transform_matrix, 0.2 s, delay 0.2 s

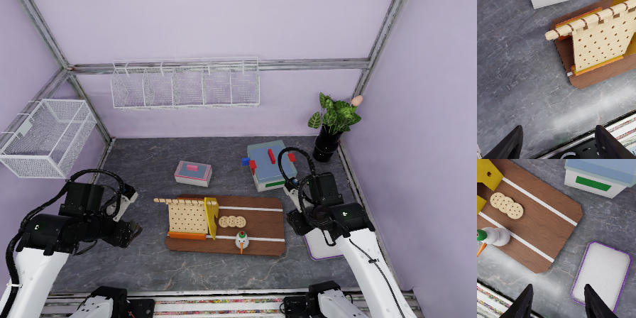R 218 -240 194, 44 23 -87, 48 -88 1, 51. L 187 255 219, 43 -19 -88, -43 -90 -2, 70. Camera -118 -63 881, 64 -1 -77, -2 -100 -1
right matrix: 0.758 0.482 0.439 0.218 0.423 -0.876 0.230 -0.240 0.496 0.012 -0.868 0.194; gripper: 0.051
left matrix: 0.791 -0.434 0.432 0.187 -0.391 -0.901 -0.188 0.255 0.471 -0.020 -0.882 0.219; gripper: 0.070

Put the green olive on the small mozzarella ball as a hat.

right matrix: 0.743 0.510 0.434 0.214 0.439 -0.860 0.259 -0.252 0.505 -0.002 -0.863 0.190
left gripper: 0.071
